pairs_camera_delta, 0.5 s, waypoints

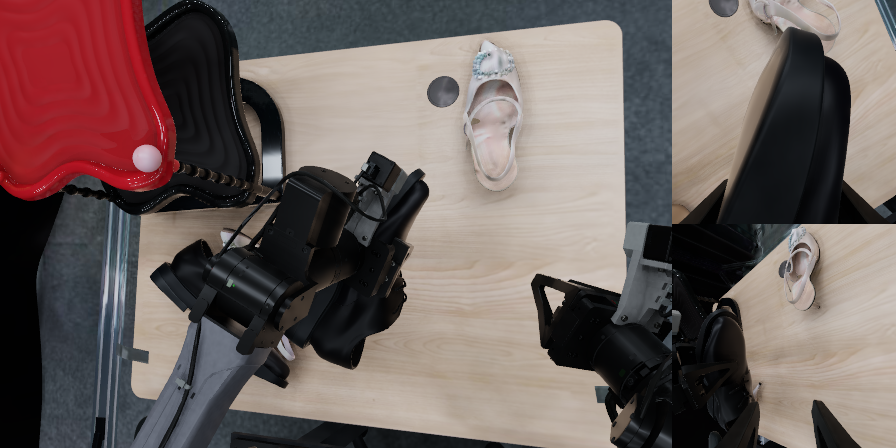R 227 65 585, -23 -48 85, 91 21 37, 40. L 57 16 706, 55 -16 82, 77 48 -42, 69. Camera 867, -34 -9 -94

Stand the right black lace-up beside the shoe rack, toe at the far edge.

R: position x=-11 y=-2 z=-10 rotation rx=+2.4 ry=-1.2 rz=-1.7 grip=-1 | L: position x=+65 y=-56 z=-48 rotation rx=-11.1 ry=+26.6 rz=-6.9 grip=-41
